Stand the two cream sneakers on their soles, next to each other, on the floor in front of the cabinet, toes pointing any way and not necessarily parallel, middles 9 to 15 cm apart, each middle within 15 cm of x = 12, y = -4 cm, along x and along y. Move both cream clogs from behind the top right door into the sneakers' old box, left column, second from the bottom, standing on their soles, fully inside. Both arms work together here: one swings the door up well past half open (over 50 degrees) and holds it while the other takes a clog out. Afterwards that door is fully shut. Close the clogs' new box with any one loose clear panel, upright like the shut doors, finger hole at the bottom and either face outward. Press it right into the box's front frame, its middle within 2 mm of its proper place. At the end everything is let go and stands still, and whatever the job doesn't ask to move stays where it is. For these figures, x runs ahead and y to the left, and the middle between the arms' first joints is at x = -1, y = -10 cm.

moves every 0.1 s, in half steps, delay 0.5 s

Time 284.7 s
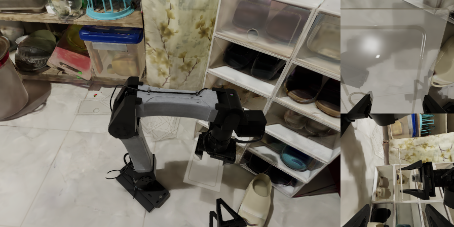C548 R531655303474505596506400507077 L534655338499600501596501472069

R483496527503494500488
R486496528503496500489
R487494529503498500494
R487496529
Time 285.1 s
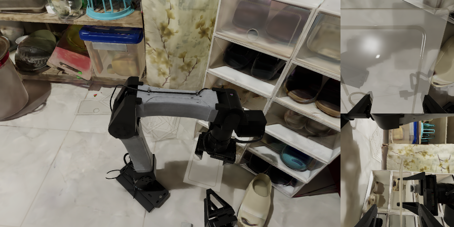C548 R526655311470504595498400503059 L534655338499600501596501472069

R490498527502500499500
R490502527
R490502527
R491506521
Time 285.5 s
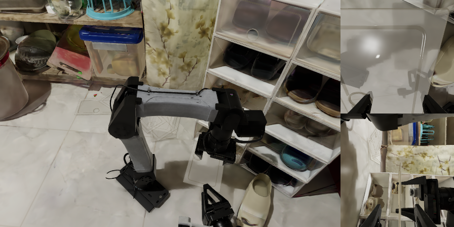C548 R525654314469503595499400503048 L534655338499600501596501472069

R493506517
R494508512
R494506512
R493506510
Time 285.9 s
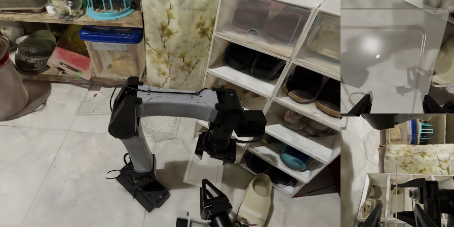C548 R524653317470502595500400502048 L534655338499600501596501472069

R493506510502498499460
R494504509502498499460
R496500505500500500471
R498494501501500502493
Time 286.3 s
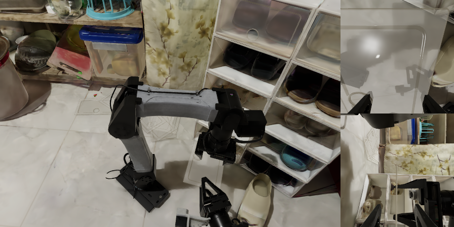C548 R524653319470502595499400502048 L534655338499600501596501472069

hold
hold
hold
hold
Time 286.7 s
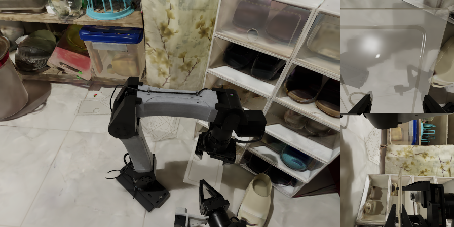C548 R523654320469503595499400502005 L534655338499600501596501472069

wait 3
L502500499500498500514
L500500500500498500514
L500500500500498500511
R500496500
R500494500
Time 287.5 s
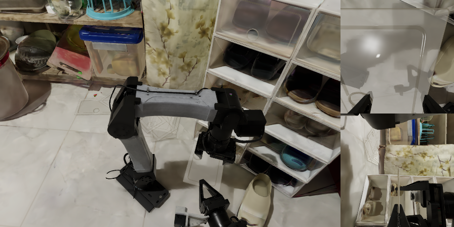C548 R523654320469502595500400502002 L534655338500600502596501472069

R500494500
R501494502
R500494500 L498500501
R500494500 L497482502502502496500
